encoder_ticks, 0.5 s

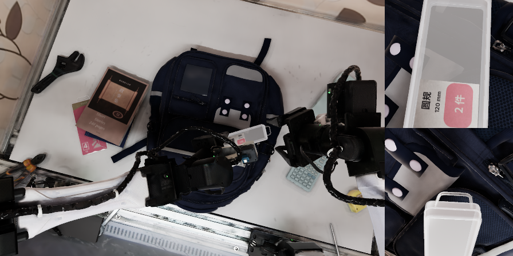R joints 15 86 78 -69 -20 70, 278 -170 187, 11 40 -91, -78 -53 -33, 64. L joints -66 95 57 -7 -22 7, 239 -69 129, 61 -46 -65, -77 -54 -34, 41. Camera 154 1 749, 16 4 -99, 24 -97 0
2215,3028,2932,1264,1816,2848,64,1301,3126,2698,1971,1800,2129,41

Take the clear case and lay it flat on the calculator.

2250,3025,2853,1359,1831,2917,65,1301,3126,2698,1972,1801,2132,37
